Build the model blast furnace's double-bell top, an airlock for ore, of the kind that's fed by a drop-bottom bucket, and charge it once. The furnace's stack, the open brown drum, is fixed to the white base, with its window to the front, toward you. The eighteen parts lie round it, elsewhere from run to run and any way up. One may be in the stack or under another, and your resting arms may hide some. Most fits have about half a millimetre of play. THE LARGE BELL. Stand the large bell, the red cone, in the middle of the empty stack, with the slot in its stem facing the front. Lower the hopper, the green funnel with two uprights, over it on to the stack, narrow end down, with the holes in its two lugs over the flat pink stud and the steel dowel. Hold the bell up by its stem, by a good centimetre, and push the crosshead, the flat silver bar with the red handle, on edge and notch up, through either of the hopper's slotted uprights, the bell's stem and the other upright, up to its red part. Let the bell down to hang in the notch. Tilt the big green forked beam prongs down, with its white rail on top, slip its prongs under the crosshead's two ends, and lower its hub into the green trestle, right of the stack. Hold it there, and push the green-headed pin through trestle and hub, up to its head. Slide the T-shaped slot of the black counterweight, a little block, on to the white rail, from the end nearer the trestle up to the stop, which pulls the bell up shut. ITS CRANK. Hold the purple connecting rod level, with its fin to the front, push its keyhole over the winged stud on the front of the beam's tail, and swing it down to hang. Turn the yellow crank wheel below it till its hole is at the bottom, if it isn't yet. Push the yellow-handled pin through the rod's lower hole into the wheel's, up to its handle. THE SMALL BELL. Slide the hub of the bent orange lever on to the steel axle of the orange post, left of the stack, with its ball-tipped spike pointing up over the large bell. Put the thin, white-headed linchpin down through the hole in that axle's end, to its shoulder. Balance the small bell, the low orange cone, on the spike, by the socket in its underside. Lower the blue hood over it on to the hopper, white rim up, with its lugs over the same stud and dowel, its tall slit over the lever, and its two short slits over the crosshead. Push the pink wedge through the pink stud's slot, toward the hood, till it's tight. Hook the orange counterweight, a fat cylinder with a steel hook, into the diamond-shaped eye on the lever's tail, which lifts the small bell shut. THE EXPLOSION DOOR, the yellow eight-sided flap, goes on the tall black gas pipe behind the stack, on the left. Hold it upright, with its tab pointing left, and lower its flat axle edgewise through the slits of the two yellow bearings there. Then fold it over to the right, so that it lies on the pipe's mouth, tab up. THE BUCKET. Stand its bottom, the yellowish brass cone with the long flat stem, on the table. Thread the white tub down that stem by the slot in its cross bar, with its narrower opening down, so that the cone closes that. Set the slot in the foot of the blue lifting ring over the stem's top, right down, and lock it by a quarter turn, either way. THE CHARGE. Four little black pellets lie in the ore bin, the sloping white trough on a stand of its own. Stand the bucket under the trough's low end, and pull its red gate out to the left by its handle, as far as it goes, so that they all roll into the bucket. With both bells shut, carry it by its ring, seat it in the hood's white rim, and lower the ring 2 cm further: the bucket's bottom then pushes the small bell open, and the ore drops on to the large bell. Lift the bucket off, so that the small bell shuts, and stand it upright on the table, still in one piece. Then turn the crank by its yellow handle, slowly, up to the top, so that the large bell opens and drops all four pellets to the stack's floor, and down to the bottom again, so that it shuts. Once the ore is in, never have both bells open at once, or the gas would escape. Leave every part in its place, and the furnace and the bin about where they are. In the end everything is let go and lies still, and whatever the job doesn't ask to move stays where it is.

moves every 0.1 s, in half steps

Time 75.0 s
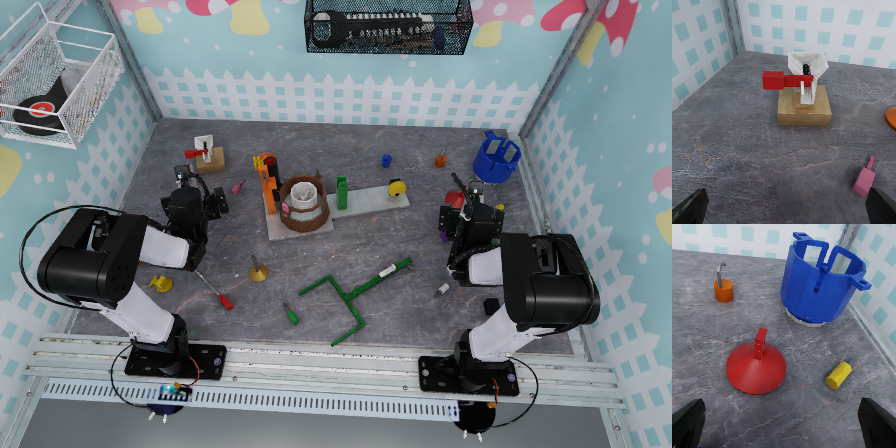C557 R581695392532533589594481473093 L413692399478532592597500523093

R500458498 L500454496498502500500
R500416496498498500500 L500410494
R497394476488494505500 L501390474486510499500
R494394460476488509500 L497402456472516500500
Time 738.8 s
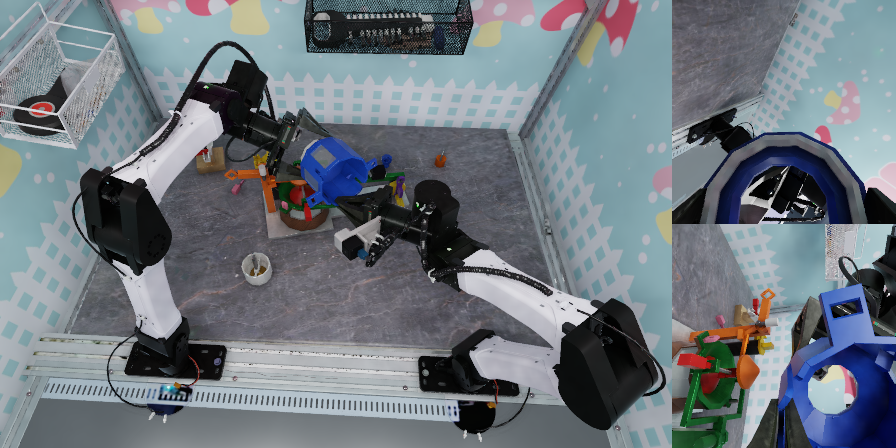C557 R501655361412511546499402522005 L495644379591538486541420543091

L498504504
L498504502
L498504502
L498504502
L498504502
L498504502
L498504502
hold
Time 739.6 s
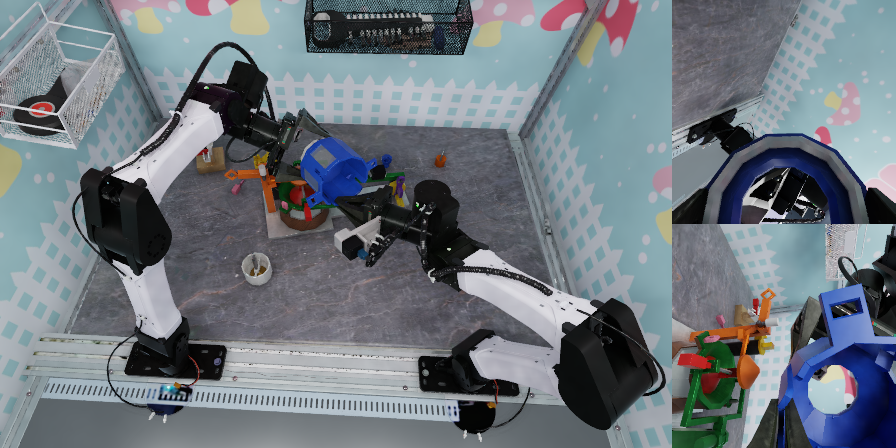C557 R501656361412512546499403522005 L495645379591539486541420544091

hold
hold
hold
L500500502502500500460
L500500500502500500460
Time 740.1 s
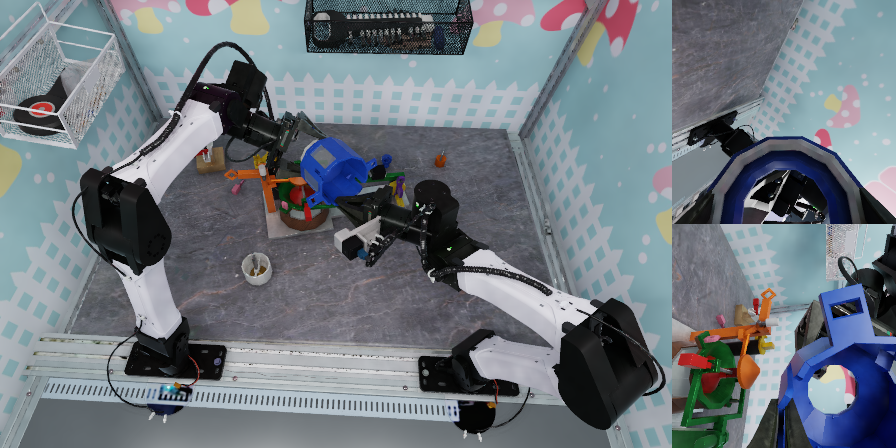C557 R501656361412512547499403522005 L494645380591539487541420544078

L502498496500502500460
L502498498500502500460
L502496498500502500460
L502496498
L502496498
L502496498
L502498498
L502496498
L502498498
L502498498
L502498498
L502498498
L502498498
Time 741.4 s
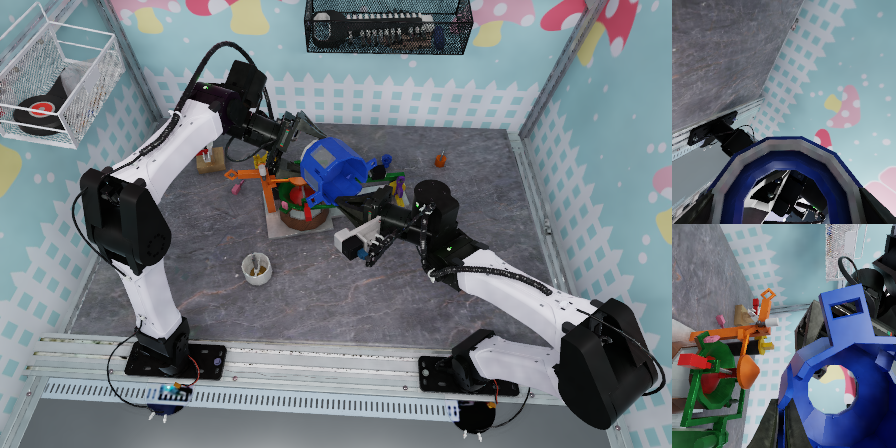C557 R501656361412511546499402522005 L494645380591540487541420544078

hold
hold
hold
hold
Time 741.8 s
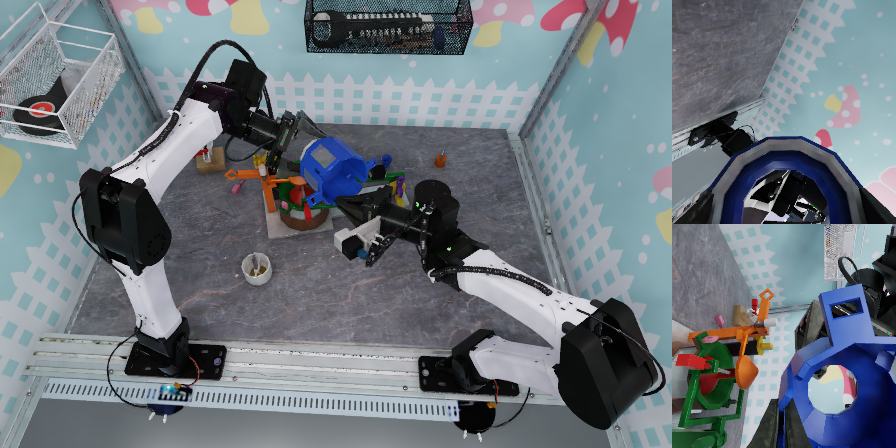C557 R501655361412511546499402522005 L494645380591540487541420543078

hold
R500502500498500500528
R500502500498500500528
R500504500498500500520
R502506500 L502496504
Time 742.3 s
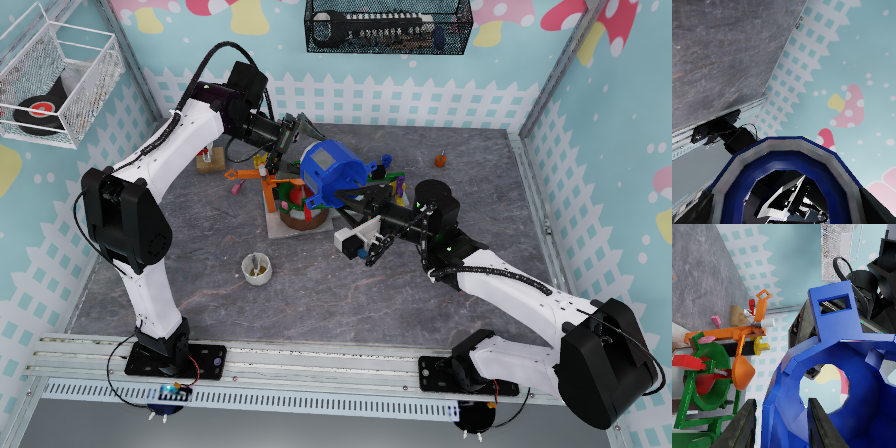C557 R501654361412510547500402521032 L494646379590541486543421544078

R502508500 L502494504
R502510500 L502492504
R500510498 L502492504
R500510498 L502492504
R500510498 L502492504
R502512500 L502492504
R502510500 L502492504
R502510500 L502494504
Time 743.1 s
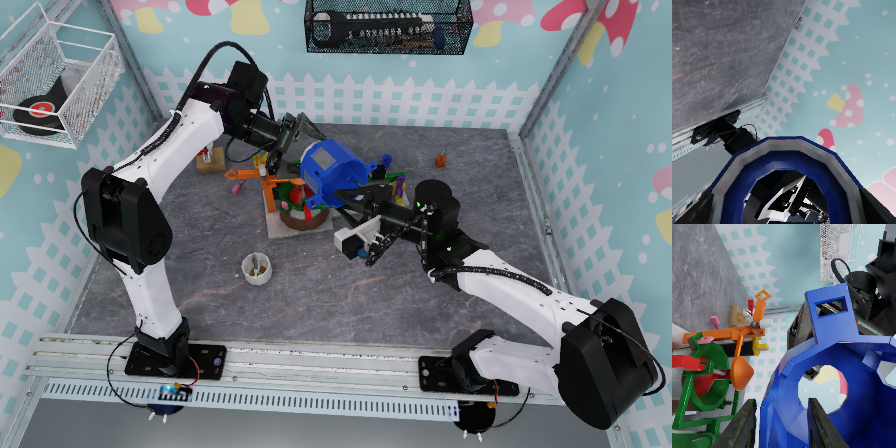C557 R501654361412509546500402520032 L494646379590540486542421543078

R500510498 L502494502
R500510498 L500494500
R500510498 L500496500
R502512500 L500496498
R502512500 L500496498
R502512500 L500496498
R500510498 L500496498
R500510498 L500496498
R500510498
R500510500
R502510500
R500510500
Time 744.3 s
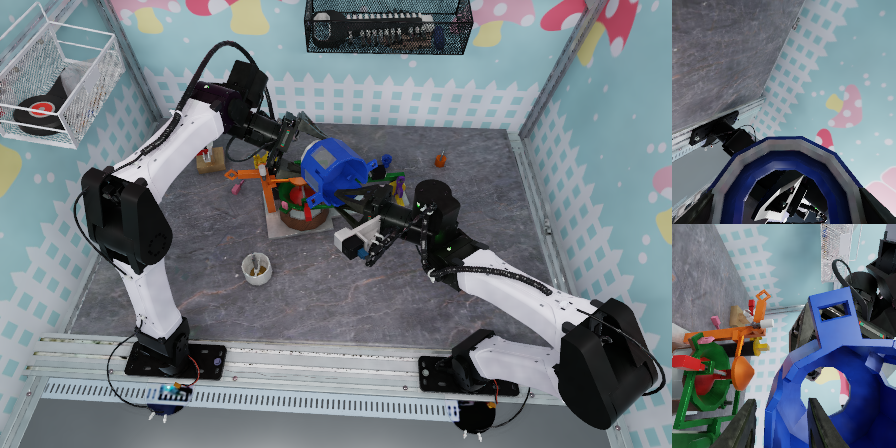C557 R501654361412510546500402521032 L494645380591540486542420543078

R500510498
R523504487
R547500473
R570496460
